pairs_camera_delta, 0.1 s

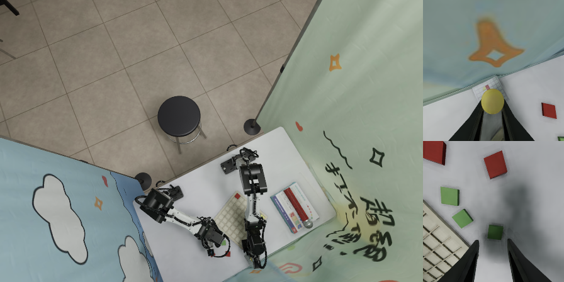R -17 479 1250, 8 44 90, -97 23 -2, 46. L 208 579 1197, 8 88 48, -99 11 -3, 28. Camera 1358, 0 -25 -97

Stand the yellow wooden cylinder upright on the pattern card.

R: position x=+0 y=+0 z=+0 grip=+1 | L: position x=-1 y=-4 z=+16 rotation rx=+3.1 ry=-0.5 rz=+0.1 grip=-11
